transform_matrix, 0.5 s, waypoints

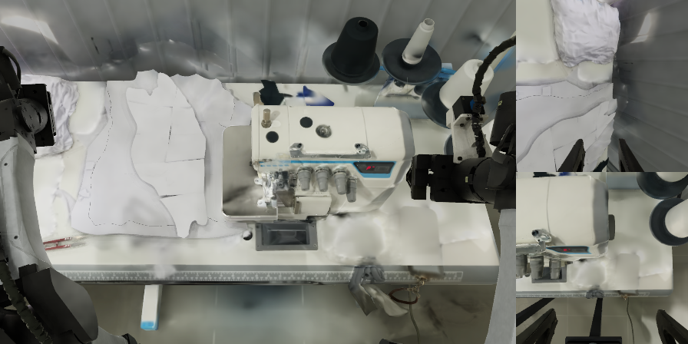R 275 -278 309, 46 0 -89, -2 -100 -1, 93. L 425 398 263, 62 24 -74, 76 5 65, 32. Camera -7 22 879, 45 -2 -89, 0 -100 2
right matrix: 0.890 -0.020 0.456 0.275 -0.022 -1.000 -0.001 -0.278 0.456 -0.010 -0.890 0.309; gripper: 0.093
left matrix: -0.196 0.759 0.621 0.425 0.968 0.050 0.245 0.398 0.155 0.650 -0.744 0.263; gripper: 0.032

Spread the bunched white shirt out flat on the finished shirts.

right matrix: 0.890 -0.020 0.456 0.275 -0.023 -1.000 0.000 -0.278 0.456 -0.010 -0.890 0.309
left matrix: -0.193 0.741 0.644 0.414 0.969 0.040 0.244 0.403 0.155 0.671 -0.725 0.278; gripper: 0.033
